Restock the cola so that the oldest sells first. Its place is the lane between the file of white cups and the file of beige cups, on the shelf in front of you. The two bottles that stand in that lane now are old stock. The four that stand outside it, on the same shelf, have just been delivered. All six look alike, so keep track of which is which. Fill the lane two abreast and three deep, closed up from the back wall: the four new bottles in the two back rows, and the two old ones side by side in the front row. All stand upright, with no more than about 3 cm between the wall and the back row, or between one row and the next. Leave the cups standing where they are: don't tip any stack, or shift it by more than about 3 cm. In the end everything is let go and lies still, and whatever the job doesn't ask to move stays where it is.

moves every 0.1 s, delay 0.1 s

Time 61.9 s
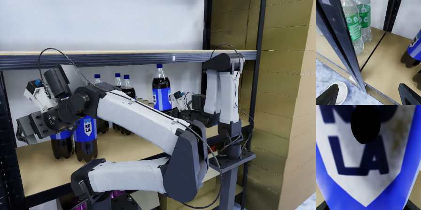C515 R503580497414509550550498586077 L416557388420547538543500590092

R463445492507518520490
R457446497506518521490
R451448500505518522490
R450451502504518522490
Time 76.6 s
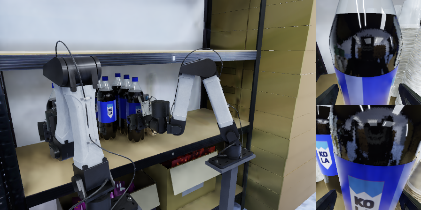C515 R478577487442502582581495558091 L406573450464500593593499536092

R535481470497506503500 L490497514
R532483472497506501500 L492498509
R522486481498504502500 L493499507
R515490488499502502500 L493500506
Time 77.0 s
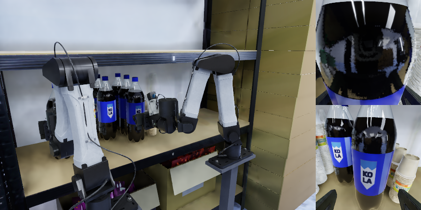C515 R484572475442503581581496558091 L405572451464500593593499536092

R511495496 L493499506
R509497499 L493499506
R509496501 L494500505
R508496502 L496501503
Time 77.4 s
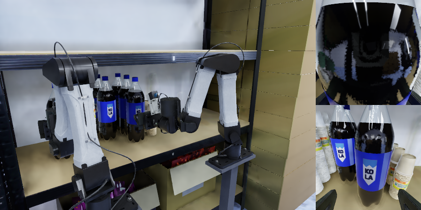C515 R485572474442504581581496558091 L404572453463500593593499537092

R508496502 L498501501
R508496502
R507496502
R504498501
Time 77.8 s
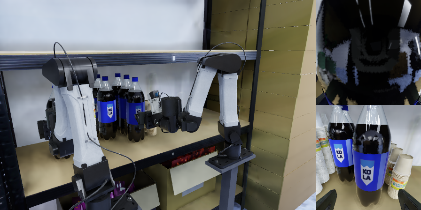C515 R487571474443503582582496557091 L404572453462500593593499538092

R502499500
hold
hold
hold
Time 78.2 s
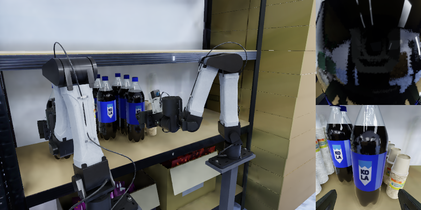C515 R487570474444503583583497556091 L404572453462500593593499538092

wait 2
L501500500500500500463
L501500500500500500463
L500500500500500500480
L500500500500500500480
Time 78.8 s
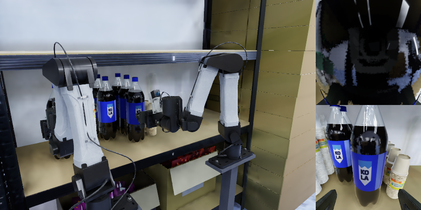C515 R487570474444503583582497556091 L404572453462500593593499538075

L500500500500500500481
R504495501497494501500 L499458501511500509490
R508490502495489502500 L499416502521500518490
R513484499493481503500 L505420497518500515490
R515484495491476502500 L512424492515501513490
R517487490492472499500 L526421486517501513490
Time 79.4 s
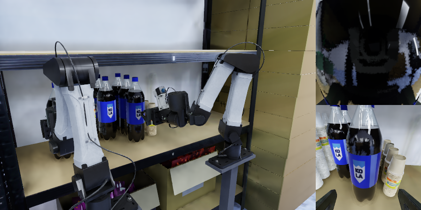C515 R495568475435511575575495566091 L404571453462502593593498538075

R517486486493470498500 L537424480517501513490
R516477484495470499500 L549436476517501511490
R515466482497469501500 L555447476516501509490
R517472481498472500500 L556454483516500507490
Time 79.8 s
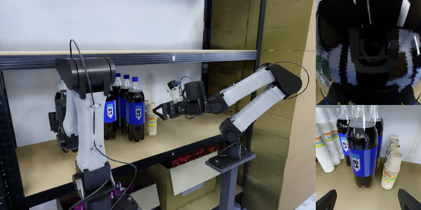C515 R506565475421522558559498581091 L420564448466499594594500534075

R517477479499474498500 L553457490517499505490
R512487484500481497500 L546446510519498504490
R507491491500489498500 L540437526521497502490
R500491494501493499500 L532437541521496501490
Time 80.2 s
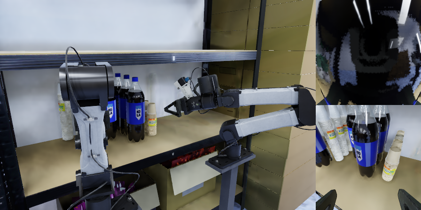C515 R514565473415528545547500588091 L442565452475500597597500525075

R498487496502495501500 L525437553521496500490
R497485498503496502500 L516438555521496500490
R497485499503497502500 L511442553521497500490
R497485499503497502500 L505449544521498500490
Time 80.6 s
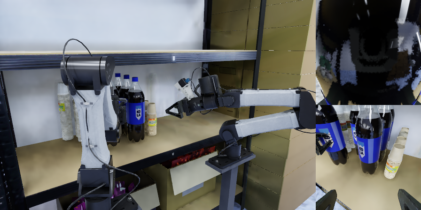C515 R514565472415529543545500589091 L451565470476500597597500524075

R497486500503498502500 L502454537521499500490
R498488500 L500460521519499500490
R498493500 L500464510518500500490
R499497501 L500467503515500500490
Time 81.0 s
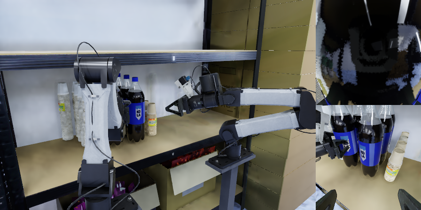C515 R513562472413526542543499590091 L452571478476500597597500524075

L500471501512500500490
L499485499506500500490
L499502497500500500490
L499500497
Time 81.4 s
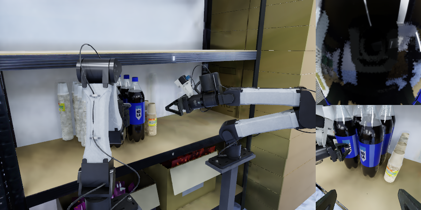C515 R513562472413527542543498590091 L452573478476501597597500524075

L499499497
L499499497
L499499497
L499499497
L499499497
L499499497
L499499497
L499499497
L500499498
hold
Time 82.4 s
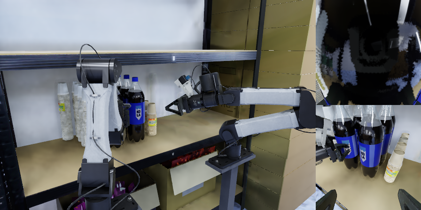C515 R513562472413527542543498590091 L452573478476500597597500524075

hold
L499510500497500500518
L499521501493500500518
L500523495492500500513
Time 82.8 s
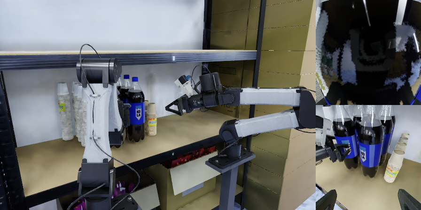C515 R513562472413527542543498590091 L452573478476500597597500524091

L502524488492500500500
L504518476493499500500
L505508468495499501500
L509491457498500500500
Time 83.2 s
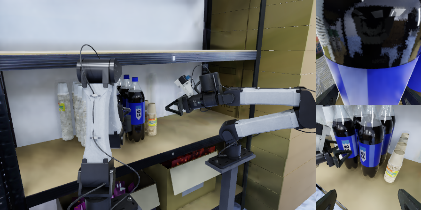C515 R513562472413527542543498590091 L453579471476508597597502524091

L510481450499500499500
L507484451496502498500
L502487455493504497500
L501482465494506496500
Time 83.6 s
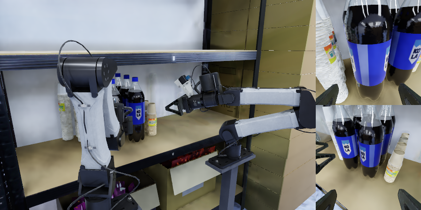C515 R513562472413527542543498590091 L456574454478514596598504522091

L504472472498508495500
L505473474498509495500
L506475473496510496500
L507471473498510497500
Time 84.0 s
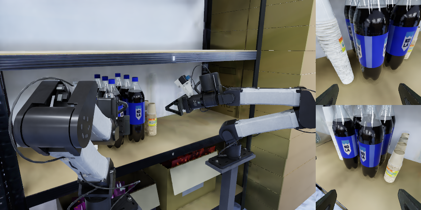C515 R513562472413527542543498590091 L456572442485526595599503515091

L508465473500510497500
L507469479501507498500
L505474486501505499500
L503481494501503500500
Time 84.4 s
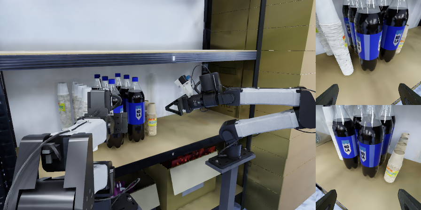C515 R513562472413527542543498590091 L457565433491527596600500509091

L501486497
L501488499
L501488500
L501488500
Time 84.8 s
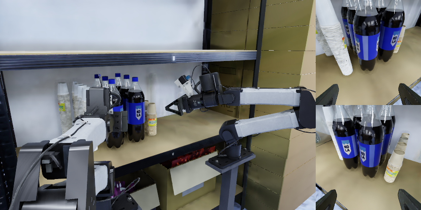C515 R513562472413527542543498590091 L457565433492527596600500508091

L501488500
L500491500
L500497500
hold
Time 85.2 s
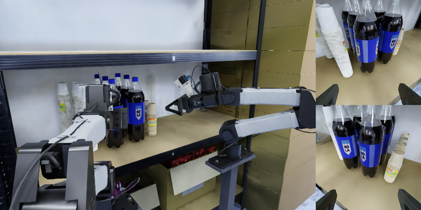C515 R513562472413527542543498590091 L457562433493526596600500508091

hold
hold
hold
hold
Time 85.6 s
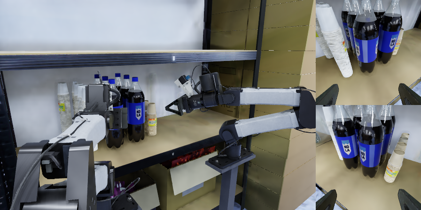C515 R513562472413526542543498590091 L457562433493526596600500507091

hold
hold
hold
hold
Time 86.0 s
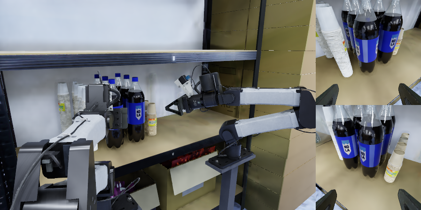C515 R513562472413526542543498590091 L457562433493526596600500507091

hold
hold
hold
hold
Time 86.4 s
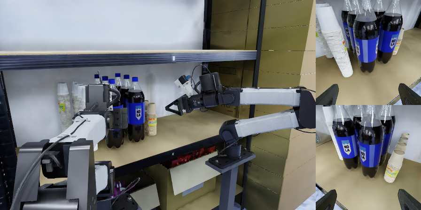C515 R513562472413526542543498590091 L457562433493526596600500507091

done
